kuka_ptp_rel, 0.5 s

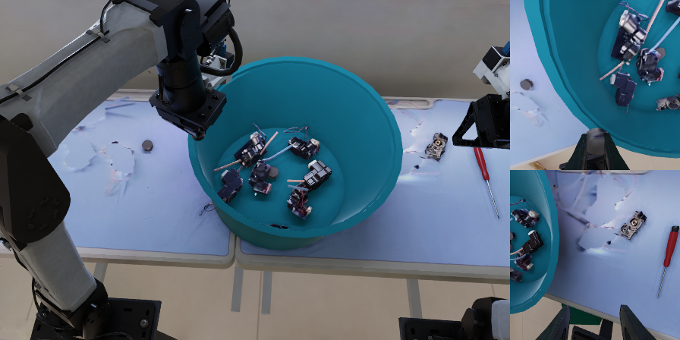R joints -6 84 77 -74 -18 -13, 283 -289 179, 18 29 -94, 16 -95 -26, 48. L joints -28 104 97 -83 0 -4, 295 151 155, 0 0 -100, -42 -91 0, 16. Camera -72 7 719, 47 6 -88, 7 -100 -3

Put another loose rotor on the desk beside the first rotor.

R: PTP_REL {A1 21.29, A2 2.54, A3 0.97, A4 -1.15, A5 5.79, A6 24.37}
R: GRIP(49.1)
L: PTP_REL {A1 18.48, A2 -4.39, A3 -8.94, A4 3.92, A5 1.60, A6 18.10}
L: GRIP(0.0)
